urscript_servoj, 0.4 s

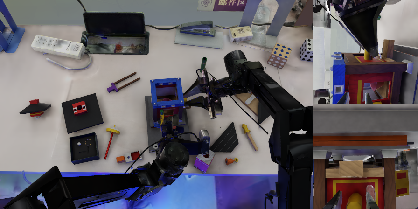R joints 10 133 103 -50 -62 101, 441 -82 88, -6 89 -45, -100 -7 1, 24. L joints -59 109 57 32 -45 68, 355 -49 129, 94 -21 -28, -30 -7 -95, 19. Camera 0 -2 862, 48 1 -88, -1 -100 -1
servoj([0.1718, 2.3239, 1.8061, -0.8750, -1.0885, 1.7596]) # right
rq_move(184) # right
servoj([-1.0319, 1.9087, 0.9988, 0.5532, -0.7800, 1.1905]) # left
rq_move(199) # left

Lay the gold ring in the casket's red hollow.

servoj([0.1433, 2.3248, 1.8362, -0.9570, -1.0936, 1.6973]) # right
rq_move(188) # right
servoj([-1.0774, 1.7929, 0.9861, 0.4394, -0.8196, 1.1714]) # left
rq_move(202) # left
